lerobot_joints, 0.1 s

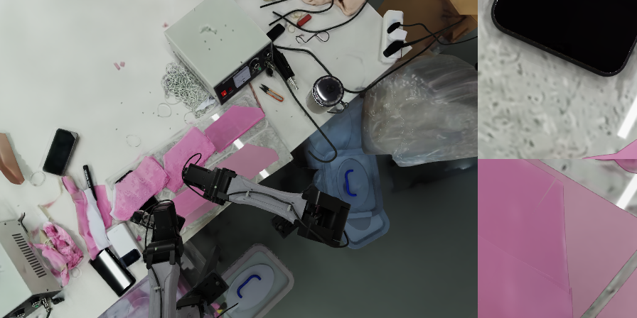R joints 31 90 60 -50 -3 3, 250 -67 64, 9 13 -99, 47 -88 -7, 9. L joints -30 83 49 -43 -15 -53, 264 135 58, 32 13 -94, 42 -91 1, 9. Camera 193 -113 937, 9 -8 -99, -65 -76 0
{"right_j1.pos": 30.6, "right_j2.pos": 90.3, "right_j3.pos": 59.6, "right_j4.pos": -50.2, "right_j5.pos": -2.5, "right_j6.pos": 2.8, "right_grip.pos": 10, "left_j1.pos": -30.3, "left_j2.pos": 82.8, "left_j3.pos": 48.7, "left_j4.pos": -42.7, "left_j5.pos": -15.2, "left_j6.pos": -53.4, "left_grip.pos": 10}

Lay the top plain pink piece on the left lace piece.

{"right_j1.pos": 32.5, "right_j2.pos": 89.4, "right_j3.pos": 55.3, "right_j4.pos": -46.3, "right_j5.pos": 1.3, "right_j6.pos": 6.1, "right_grip.pos": 0, "left_j1.pos": -31.2, "left_j2.pos": 81.0, "left_j3.pos": 45.4, "left_j4.pos": -40.1, "left_j5.pos": -14.6, "left_j6.pos": -53.9, "left_grip.pos": 0}
